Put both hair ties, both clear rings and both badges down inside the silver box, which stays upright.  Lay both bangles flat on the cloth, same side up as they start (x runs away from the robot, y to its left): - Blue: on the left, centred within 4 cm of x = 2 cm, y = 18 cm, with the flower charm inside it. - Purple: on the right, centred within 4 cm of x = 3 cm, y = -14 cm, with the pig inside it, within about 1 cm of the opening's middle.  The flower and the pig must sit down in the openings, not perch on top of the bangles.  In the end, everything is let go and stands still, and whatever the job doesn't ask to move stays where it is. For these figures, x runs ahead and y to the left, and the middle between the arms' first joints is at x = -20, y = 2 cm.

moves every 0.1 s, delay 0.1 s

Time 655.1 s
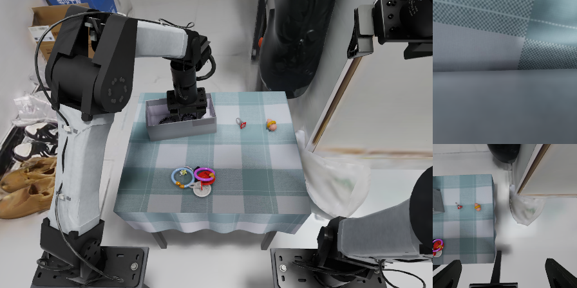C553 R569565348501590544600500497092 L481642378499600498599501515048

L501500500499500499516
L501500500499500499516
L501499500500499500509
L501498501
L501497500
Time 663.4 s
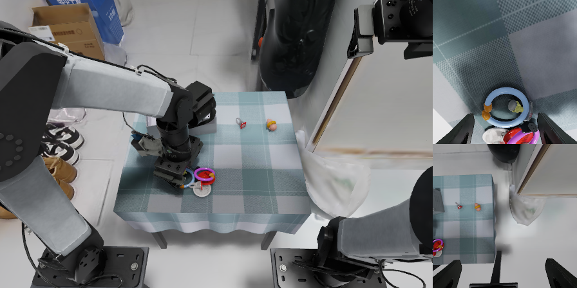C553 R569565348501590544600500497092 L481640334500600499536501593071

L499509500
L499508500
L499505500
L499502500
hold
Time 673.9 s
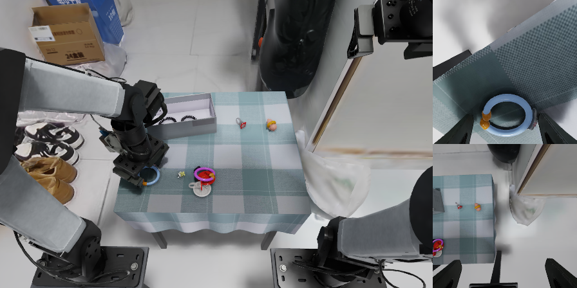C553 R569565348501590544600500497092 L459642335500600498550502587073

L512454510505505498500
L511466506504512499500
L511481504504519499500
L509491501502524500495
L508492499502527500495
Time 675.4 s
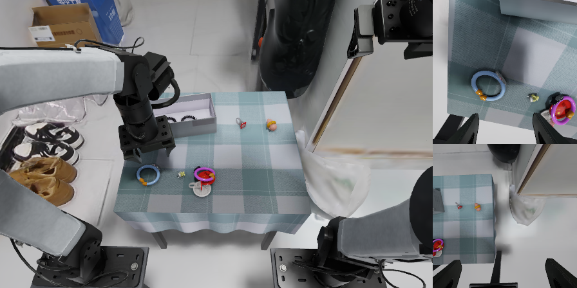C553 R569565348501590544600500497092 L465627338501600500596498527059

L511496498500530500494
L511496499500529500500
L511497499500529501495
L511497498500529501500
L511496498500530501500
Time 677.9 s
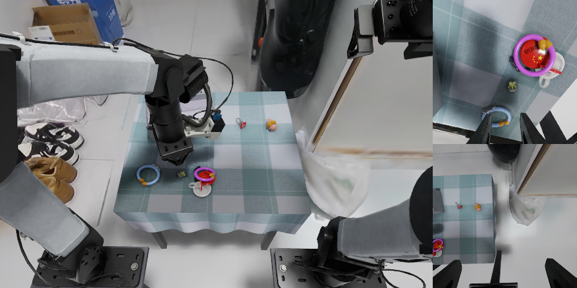C553 R569565348501590544600500497092 L477628339500600501535501406033

L500515492498503502500
L500513492498503502500
L500511493498503502500
L500509493498502502500
L499508493499502502500
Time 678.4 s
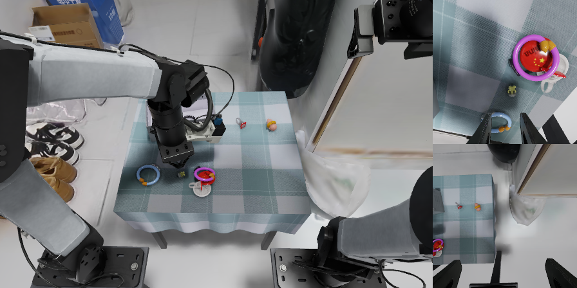C553 R569565348501590544600500497092 L478630339500600500534500406033

L499507493
L499507493
L499506493
L499506493
L499506493
L499506494
L499505494
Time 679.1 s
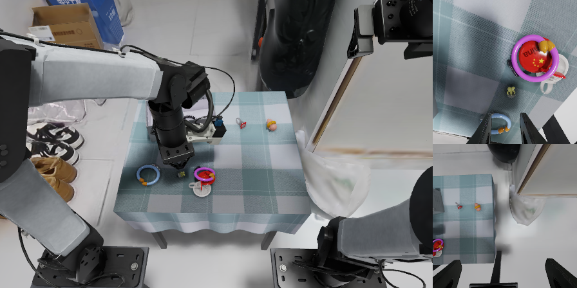C553 R569565348501590544600500497092 L478631338500600500533500406033

L499504495
L499504496
L499504496
L499504496
L499504496
L499503496
L499502497
hold
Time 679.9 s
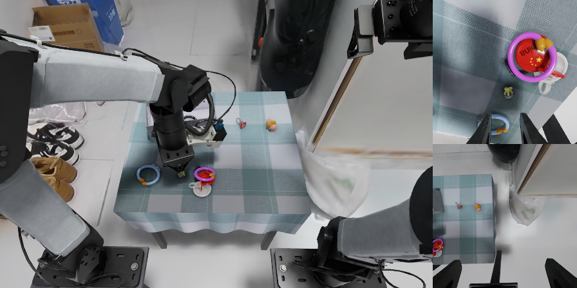C553 R569565348501590544600500497092 L478632337499600500532500405033

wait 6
L500509500
L500516499
L500519498
L499517497
L500513498
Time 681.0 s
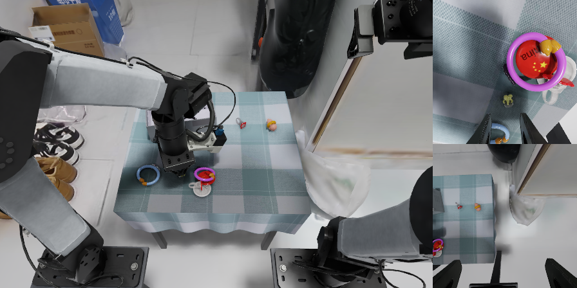C553 R569565348501590544600500497092 L478637337499600500532501405033

L500511498
L500510499
L500510499
L500510499
L500509499
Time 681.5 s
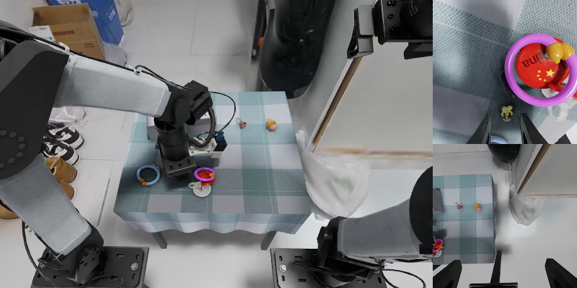C553 R569565348501590544600500497092 L478641336499600500531500405033

L499506499
L499503499
hold
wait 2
L500501500500499500495
L500501500499499500495
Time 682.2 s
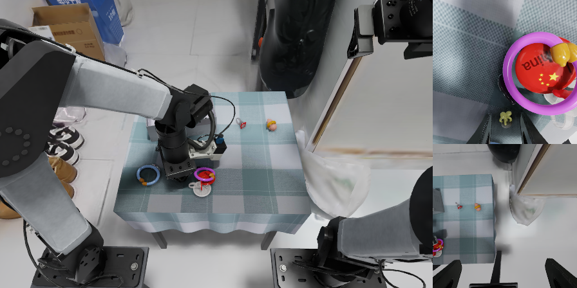C553 R569565348501590544600500497092 L478643336498600500531500405031

L500501500499499500492
L500500500500499500492
L501500501500499500492
L500500501500500500492
L501500501500500500492
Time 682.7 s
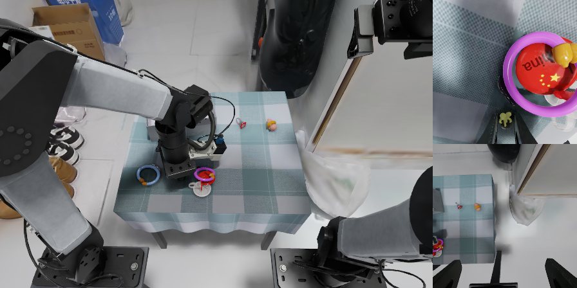C553 R569565348501590544600500497092 L478643336498600499532500405018

L501499501500500500493
L500499501500500500494
L500499501500500500495
L500499501500500500495
L500499501500500500495
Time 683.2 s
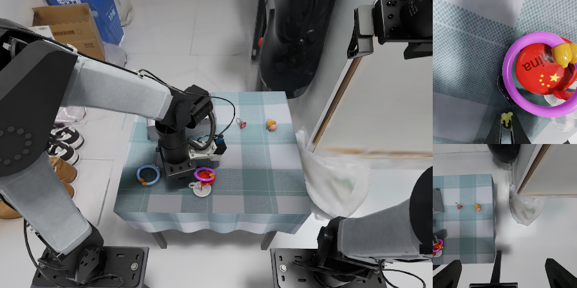C553 R569565348501590544600500497092 L478643336498600499532500405011

L500499501500500500506
hold
hold
hold
L503487505502500498500
L506475508504500497500
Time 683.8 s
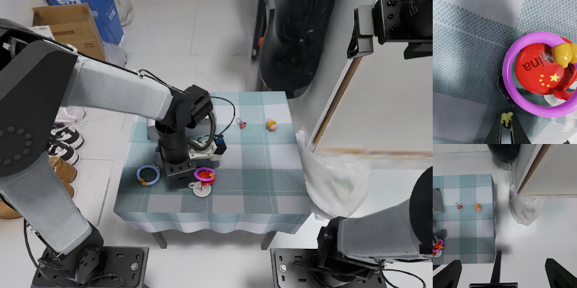C553 R569565348501590544600500497092 L478643336498600499532500405011

L504456510505500497500
L504440513506500495500
L490451514506500495500
L476470512505500496500
L466485507
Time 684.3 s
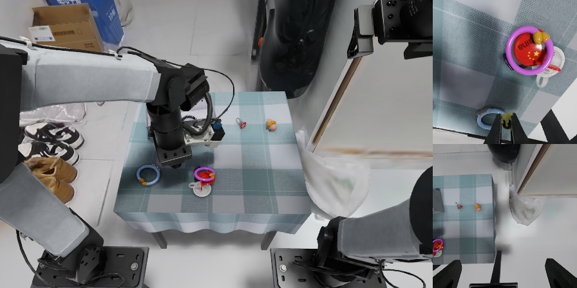C553 R569565348501590544600500497092 L475630337498600500533500406011

L464498502500503499500
L463509498499504500500
L466514496498505500500
L478508498500505500500
L490509500502505499500
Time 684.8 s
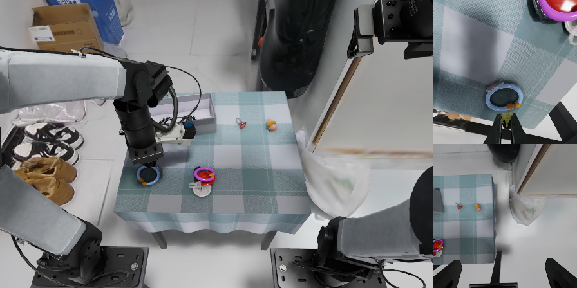C553 R569565348501590544600500497092 L460632337497600497535498406011

L497512502503504498500
L497515500502502499500
L496514499
L496513498
L496512498
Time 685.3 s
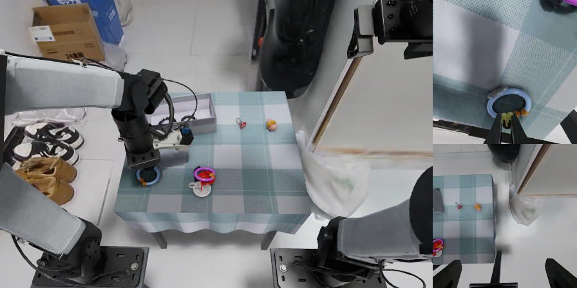C553 R569565348501590544600500497092 L459637338498600500533500405011

L497511498
L497511498
L497511498
L496510498
L496507498
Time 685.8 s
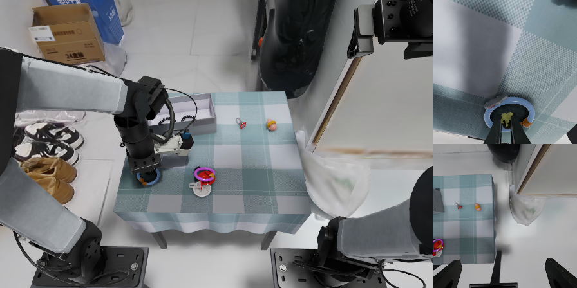C553 R569565348501590544600500497092 L459641338498600500532500405011

L497504498
L498502499
L498502499
L498502499
L498502499
L498502499
L498502499
L498502499
hold
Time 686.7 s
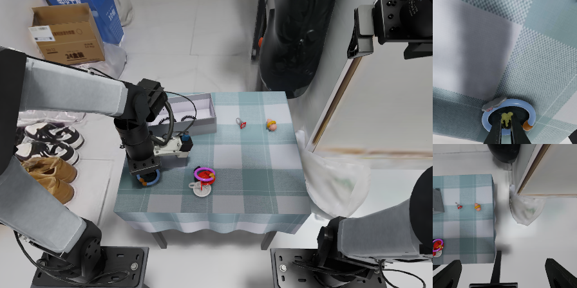C553 R569565348501590544600500497092 L458642337498600499532500405011

hold
hold
hold
L500500500500500500514
L500500500500500500512
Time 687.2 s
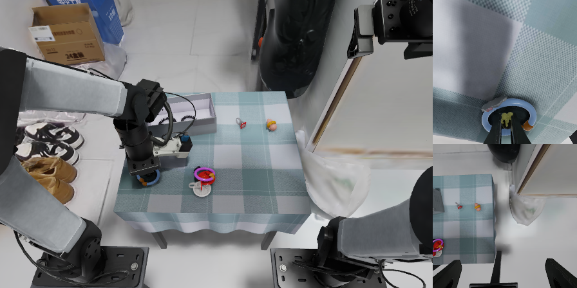C553 R569565348501590544600500497092 L458642337498600499532500405014

L500500500500500500506
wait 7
L502488505502500499500
L503476510504500498500
L504461511505500498500
L506448516507500497500
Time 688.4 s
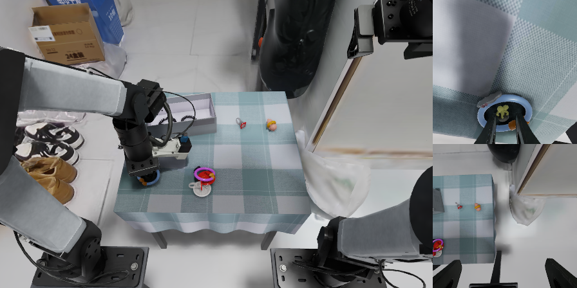C553 R569565348501590544600500497092 L458640336497600497532498405023

L506448516508500497500
R490507498498501500500 L502450515507499497500
R481514496496502501500 L497450512506499498500
R475519495495503501500 L495450512507498497500
R473522494495506501500 L490452512510495497500
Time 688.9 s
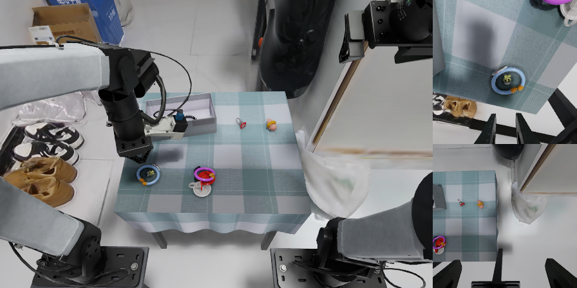C553 R565568347500591542600501499092 L457623338498600498533499406023

R471524493495507501500 L485455511511492498500
R470525491494509501500 L482456510511489498500
R480518494496509501500 L487466509510492499500
R480518494497509500493 L484467509510491499500
R476520494496509500493 L479464507510489500500
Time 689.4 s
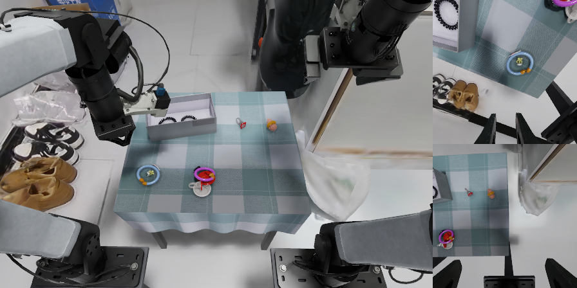C553 R552577345500594534600502497091 L450611340499600506543506410023

R470524492495509501500 L473459508511487500500
R480518495496509501500 L481465508510490500500
R480520496496509500500 L481466507510490500500
R476524496495509500500 L479465505510489500500
R469529494493508500500 L473459506511487500500
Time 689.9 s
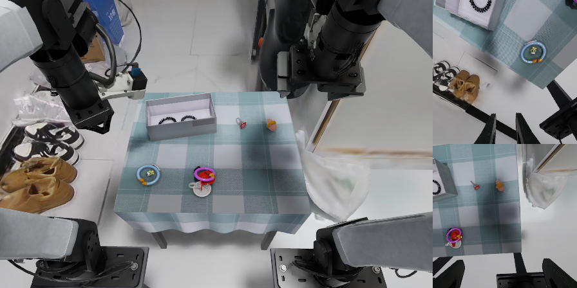C553 R541584342500596529600502493086 L441601341497599513556512418023

R479522496494508500500 L481465505510491500500
R479522496495508500494 L481466505510491500500
R475524495495508500494 L479464503509490500500
R469529493493508500500 L474458504511488500500
R478523494495507499500 L482466504510492500500
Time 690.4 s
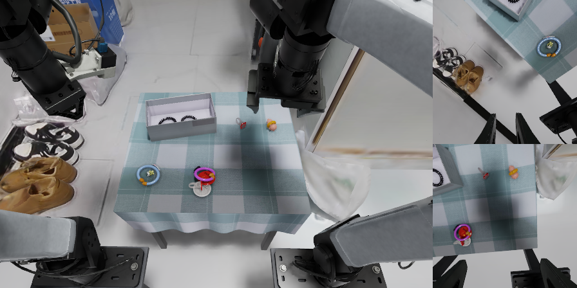C553 R529593340500598521599502488081 L430591342494598520569518430023

R478522494495508500500 L483468503509493500500
R474523494495507500500 L481466502509492500500
R468529492493507500500 L476460504511489500500
R477524493494506500500 L484469504508493499500
R476523492494507500495 L494481503505497499500
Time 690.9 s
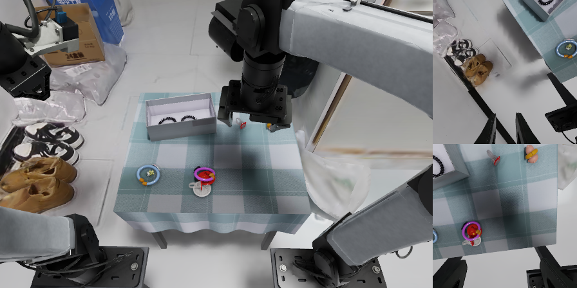C553 R518602339501599514599501484081 L420580343489595528578526443023

R472524492494507501495 L502490502503500498500
R465529490492507501500 L503491501503500498500
R475522491494506501500 L503491501503500499500
R475521492494506501500 L503491501
R471522493494506502500 L503491501
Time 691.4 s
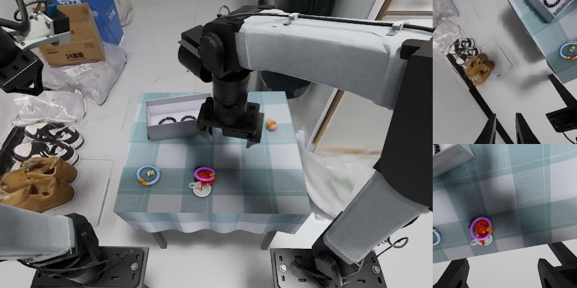C553 R508610336501600506598500479076 L419578344489595529579526445023

R467526492493506501500 L503491501
R472519493494505502500 L503491501
R479516497497505503500 L503491501
R484515501500504503500 L503491501
R488517500500503501500 L503492501
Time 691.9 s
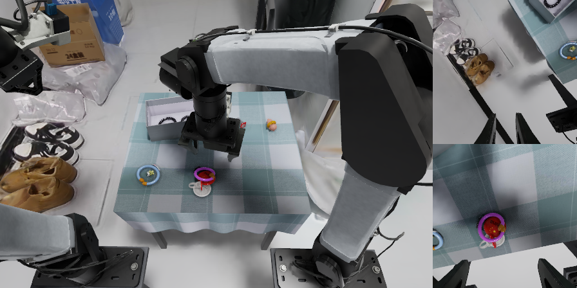C553 R499619334500600500597500474076 L419578344489595529579527445023

R493519496 L503494500
R496519493497501498500 L502496500
R498518493497501498500 L501498500
R498516494 L501498500
R498516494
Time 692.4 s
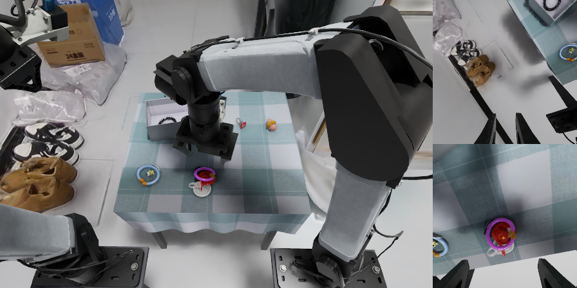C553 R496624335499600500596501473076 L419577344489595531579527445023

R498516494
R498516493
R499512493497501499500
R500510493
R500508494
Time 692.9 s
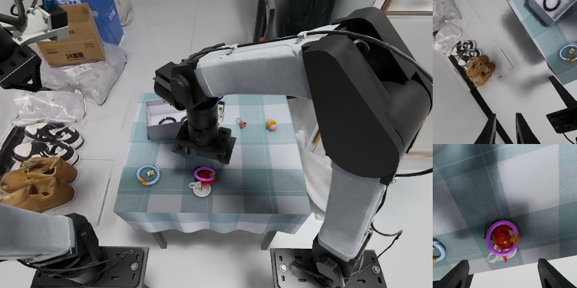C553 R495627335499600500596501473076 L419576344489594531579527445023

R501507495
R501507495
R501507495
R501507495
R501507495
R501507495
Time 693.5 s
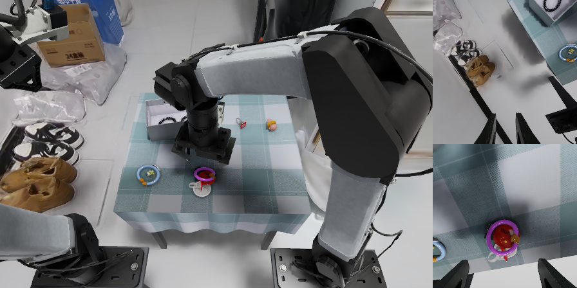C553 R495627335499600499596501473076 L419576344489594531579527446023

R501506496
R500504497
R500502499
R499501499
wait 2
R498509499
R498516499
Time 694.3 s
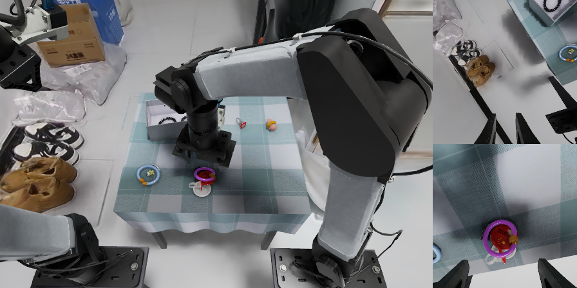C553 R495629334499600498596500472076 L419576344489594531579527446023

R499519498
R500516498
R499512499
R499510499
R500510499
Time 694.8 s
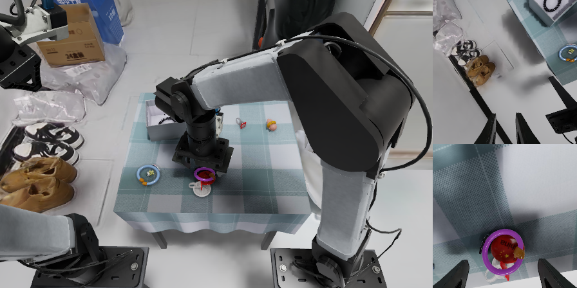C553 R494636334499600498596500472076 L419576344489594531579527446023

R500509499
R500509499
R499508499
R500505499
R500502499
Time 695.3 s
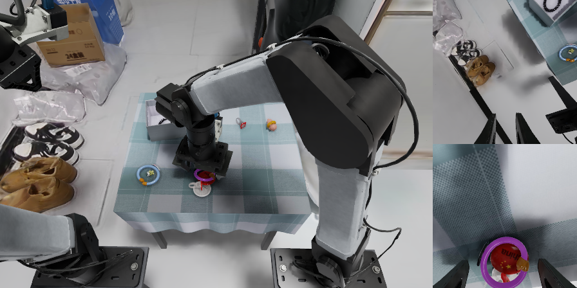C553 R494639334499600498596500472076 L419576344489594531579527446023

hold
hold
R500501499500500500495
R500501499500500500495
R500501499500500500492
R500500500500500500492
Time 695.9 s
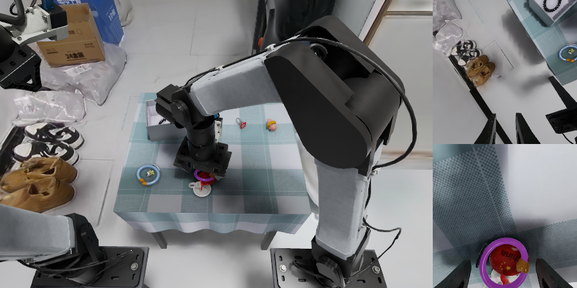C553 R494639334500600498596500472070 L419576344489594531579527446023

R500500500500500500492
R500500500500500500492
R500500500500500500492
R500500500500500500492
R500500500500500500492
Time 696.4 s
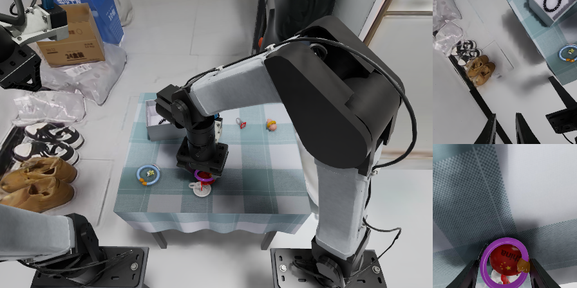C553 R494639334500600498596500472056 L419576344489594531579527446023

R500500500500500500492
R500500500500500500495
R500500500500500500495
R500500500500500500506
hold
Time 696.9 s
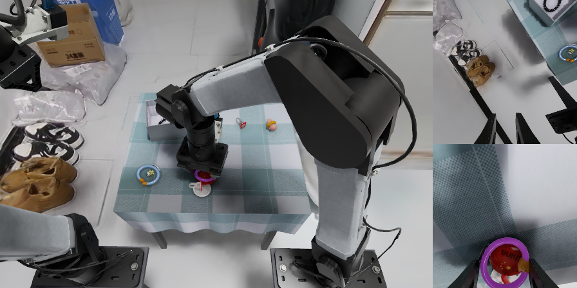C553 R494639334499600498596500472054 L419576344489594531579527446023

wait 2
R496487503502500502500
R492475507503500504500
R496456507503500504500
R498437509504500505500
R510444513510500505500
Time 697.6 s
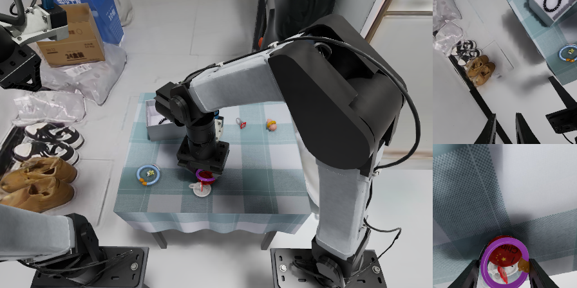C553 R495635333502600495596497472054 L419576344489594531579527446023

R523461514514499504500
R539479511513499498500
R549491509512500495500
R549495511513499494500
R550495510513499494500
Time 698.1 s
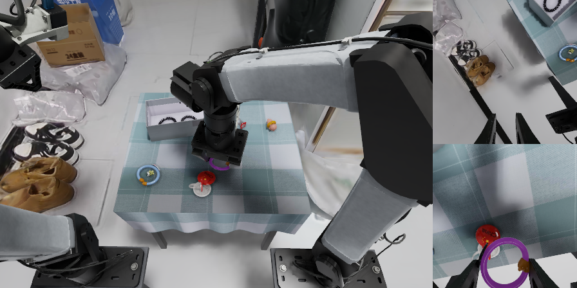C553 R505625333500600506596502471054 L419576344489594531579527446023

R536493510511498496500
R536494510510498495500
R540495510511498495500
R549496508512499494500
R536494508510498495500
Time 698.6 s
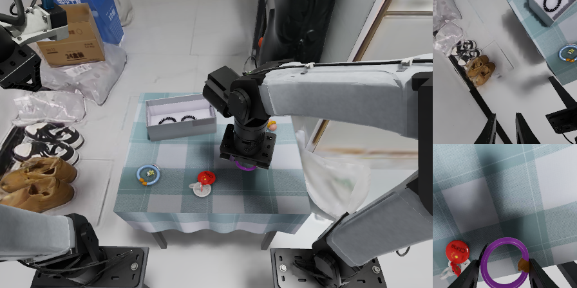C553 R520626334504598517596501471054 L419576344489594531579527446023

R534500507509498494500
R536507508510498494500
R542510505509499494500
R532504505507498494500
R519507505505498495500
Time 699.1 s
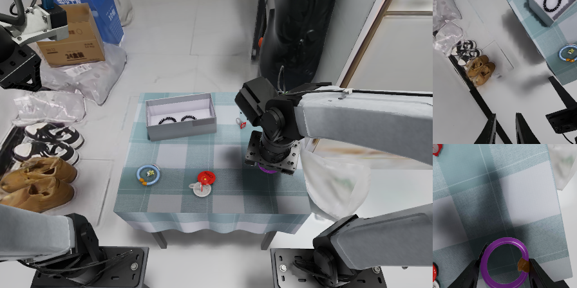C553 R533630335507596527596501471054 L419576344489594531579527446023

R510511505504498497500
R510514503502499497500
R510514502501500496500
R509511502501500497500
R509508503501500497500
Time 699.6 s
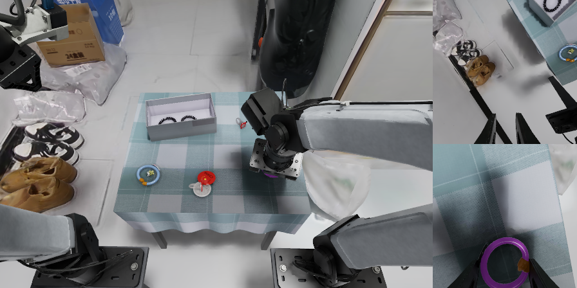C553 R535636335507595529596501473054 L419576344489594531579527446023

R509506503501500497500
R508506503501500497500
R508507503
R508507503
R508503503
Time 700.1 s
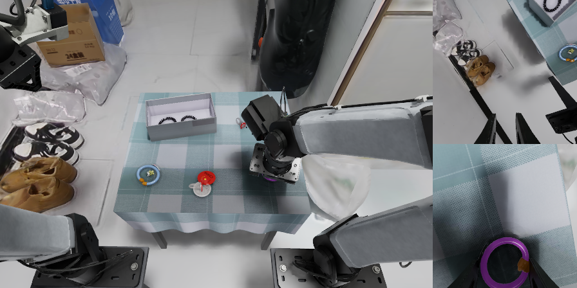C553 R535640335508595529596501473054 L419576344489594531579527446023

R508500503
R508500503
R508500503
R508500503
R508499503
R508499503
R507499503
R507500502501502498516
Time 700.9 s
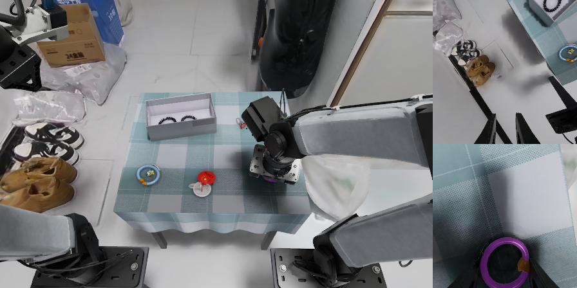C553 R535640335507595529597500474054 L419576344489594531579527446023

R508499502501502498516
R507499502501501498509
R505498503
R504498503
R504498503
R504498503
R504498503
R505498503
R505498503
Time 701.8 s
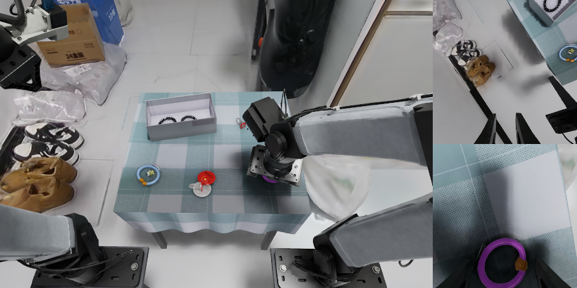C553 R536641335508595529596500473069 L419576344489594531579527446023

R504498502
R503498502
R502498502
R502498502
R502498502
R502498502
R502498502
R502498502
R502498502
R502498501
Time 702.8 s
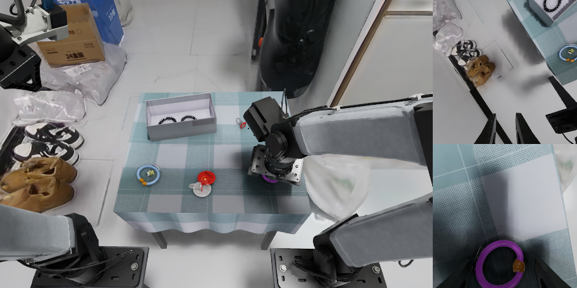C553 R537641336509595530596499473069 L419576344489594531579527446023

R501498501
R500498501
hold
R500498501
R500498501
hold
R500498501
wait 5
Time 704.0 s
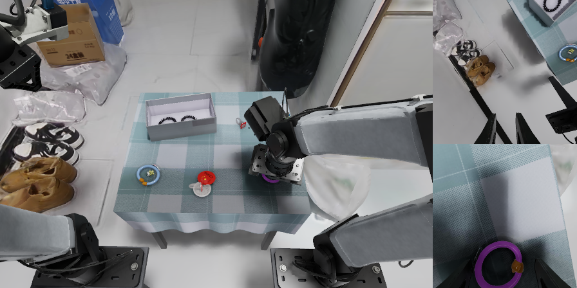C553 R537640336510595530596499473069 L419576344489594531579527446023

hold
R497487505502500501500
R494474510504500501500
R490463519504497502500
R486457526503495502500
R485468528498488501495
R483479530495482501495
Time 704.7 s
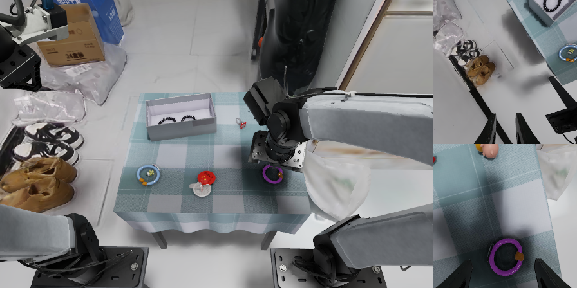C553 R536630340509595531597499475068 L419576344489594531579527446023

R481491530490477500492
R479494530488474500492
R477494533489473501492
R476494534489473502493
R476494533489473502492
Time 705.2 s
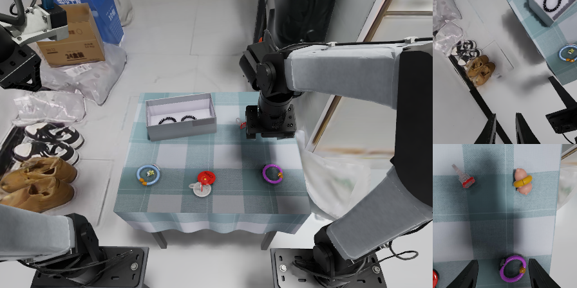C553 R531625353506598521600494501055 L419576344489594531579527446023

R476495534489473502493
R476495534490473503492
R477495535490473503494
R478497531489473503492
R479500529490474503493
